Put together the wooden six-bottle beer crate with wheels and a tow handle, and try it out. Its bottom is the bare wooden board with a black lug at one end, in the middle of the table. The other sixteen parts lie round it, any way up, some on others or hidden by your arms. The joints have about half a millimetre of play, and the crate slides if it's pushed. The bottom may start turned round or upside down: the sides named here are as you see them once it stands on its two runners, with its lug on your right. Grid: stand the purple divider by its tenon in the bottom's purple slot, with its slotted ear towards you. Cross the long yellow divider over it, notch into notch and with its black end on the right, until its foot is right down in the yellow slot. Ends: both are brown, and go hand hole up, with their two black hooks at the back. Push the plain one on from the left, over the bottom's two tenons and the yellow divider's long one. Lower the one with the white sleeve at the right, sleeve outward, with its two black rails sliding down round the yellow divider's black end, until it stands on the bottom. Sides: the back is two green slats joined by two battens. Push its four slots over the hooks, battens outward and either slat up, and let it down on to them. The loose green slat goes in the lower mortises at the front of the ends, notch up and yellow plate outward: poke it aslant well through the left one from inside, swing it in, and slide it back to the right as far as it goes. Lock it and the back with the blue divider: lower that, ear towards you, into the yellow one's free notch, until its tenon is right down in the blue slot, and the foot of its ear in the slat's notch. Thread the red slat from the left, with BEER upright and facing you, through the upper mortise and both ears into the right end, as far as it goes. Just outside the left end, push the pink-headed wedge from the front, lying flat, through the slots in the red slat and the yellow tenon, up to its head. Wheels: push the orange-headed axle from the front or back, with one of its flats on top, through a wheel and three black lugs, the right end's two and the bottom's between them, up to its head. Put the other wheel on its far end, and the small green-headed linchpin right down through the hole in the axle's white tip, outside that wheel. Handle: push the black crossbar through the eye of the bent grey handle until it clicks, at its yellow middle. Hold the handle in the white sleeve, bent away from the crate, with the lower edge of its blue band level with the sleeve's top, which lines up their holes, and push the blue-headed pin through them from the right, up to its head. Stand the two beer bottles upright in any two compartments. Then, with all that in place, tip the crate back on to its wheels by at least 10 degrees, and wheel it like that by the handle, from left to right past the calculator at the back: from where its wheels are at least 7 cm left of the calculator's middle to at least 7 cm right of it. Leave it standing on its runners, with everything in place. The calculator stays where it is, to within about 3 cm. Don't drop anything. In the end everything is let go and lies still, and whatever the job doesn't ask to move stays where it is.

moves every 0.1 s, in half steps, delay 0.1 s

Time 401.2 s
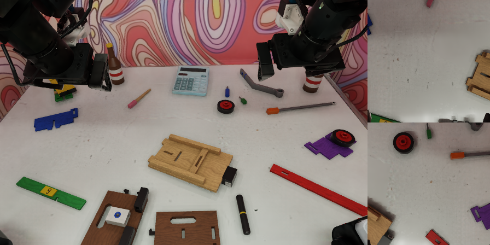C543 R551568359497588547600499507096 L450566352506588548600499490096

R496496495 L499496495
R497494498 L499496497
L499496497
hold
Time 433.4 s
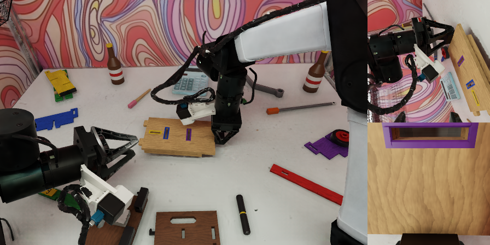C543 R523614361496600502508498600040 L476583326578528556467594498037

R520530489496500486490
R519526490496500486490
R520526489496500486490
R520526489496500486490
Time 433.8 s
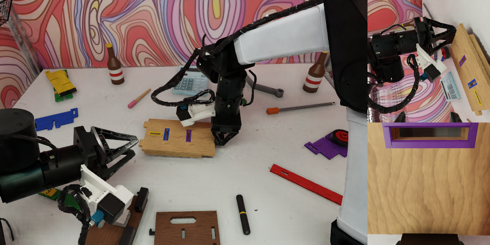C543 R523615361496600502508498600040 L476583326578528556467594498037

R518522489496500486490
R511514493498500492490
R505504496
R505504496
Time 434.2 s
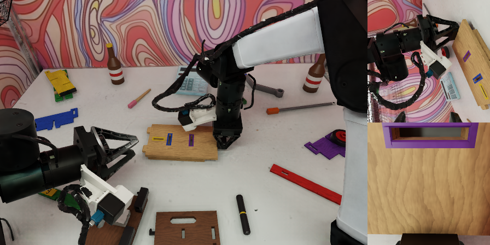C543 R525618360500600501508499600040 L476583326578528556467594498037

R505504496
R505504496
R505504496
R503504495
R503504495
R503504495
R503504495
R503504495
R501502498499500497533
R500500500500500500533
R501500503500500500528
R500498504
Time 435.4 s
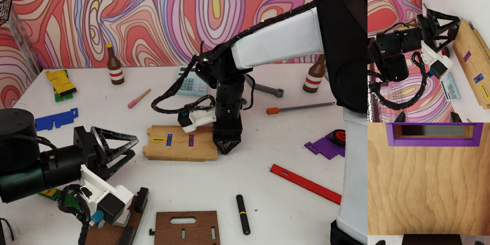C543 R525618360501600501507499600071 L476583326578528556467594498037

R501474503
R497452501
R527434502500508504500
R553418508502512504500
R579424507502516504500
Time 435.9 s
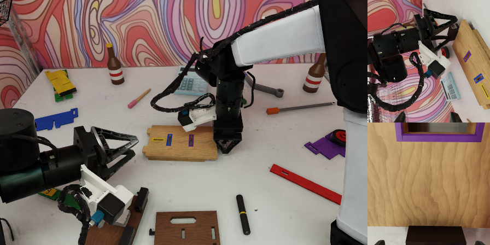C543 R526615359502600500507500600071 L476583326578528556467594498037

R594432509502518504500
R594446506502514504500
R568464498501508503500
R569470494499506502491
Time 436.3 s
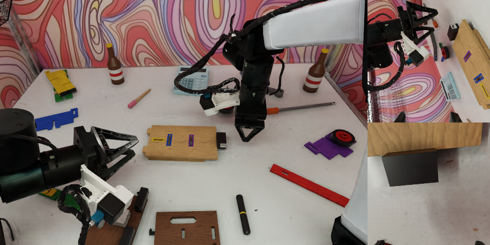C543 R540608361501600501518498598071 L476583326578528556467594498037

R575468495499508502491
R588464496501512503495
R574466497501510503500
R572466496502508501500
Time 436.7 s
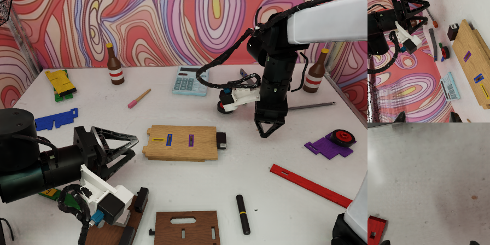C543 R551606361502600500525499597063 L476583326578528556467594498037

R574466497502508501500
R585462496502510501500
R571464497503508502500
R570460499503506502500
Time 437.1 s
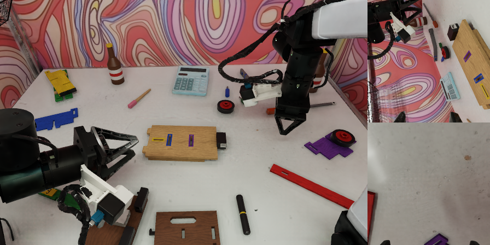C543 R563604361502600499532500595063 L476583326578528556467594498037

R572458500503506502500
R584454503505510503500
R569456505505508503500
R568458503505508503500
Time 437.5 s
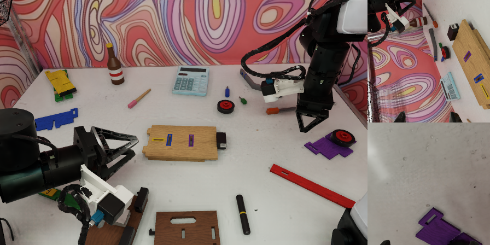C543 R575602361502600498538501593063 L476583326578528556467594498037

R571458502503508502500
R584460503503510502500
R568466503503508502500
R563474500501506503500
